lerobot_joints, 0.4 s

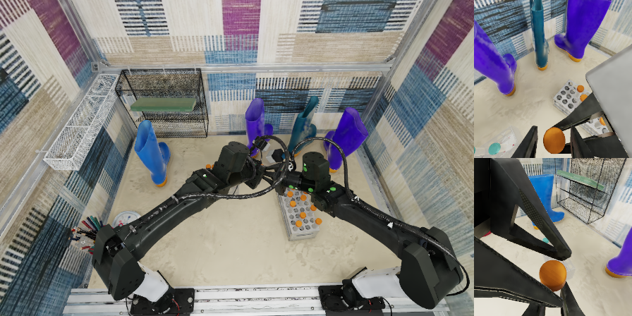R joints 29 79 53 7 -30 -11, 334 -27 248, 47 83 -29, 87 -49 1, 14. L joints -44 86 79 -22 1 1, 336 -18 283, 61 -61 -50, -71 -71 0, 31. Camera -114 60 889, 62 0 -78, -2 -100 -1
{"right_j1.pos": 28.6, "right_j2.pos": 78.8, "right_j3.pos": 53.0, "right_j4.pos": 7.3, "right_j5.pos": -30.0, "right_j6.pos": -10.7, "right_grip.pos": 16, "left_j1.pos": -44.4, "left_j2.pos": 86.1, "left_j3.pos": 78.8, "left_j4.pos": -22.1, "left_j5.pos": 0.8, "left_j6.pos": 1.0, "left_grip.pos": 34}

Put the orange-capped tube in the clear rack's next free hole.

{"right_j1.pos": 28.7, "right_j2.pos": 78.8, "right_j3.pos": 53.0, "right_j4.pos": 6.6, "right_j5.pos": -29.6, "right_j6.pos": -10.4, "right_grip.pos": 8, "left_j1.pos": -44.7, "left_j2.pos": 85.9, "left_j3.pos": 79.1, "left_j4.pos": -22.0, "left_j5.pos": -0.1, "left_j6.pos": 0.9, "left_grip.pos": 34}
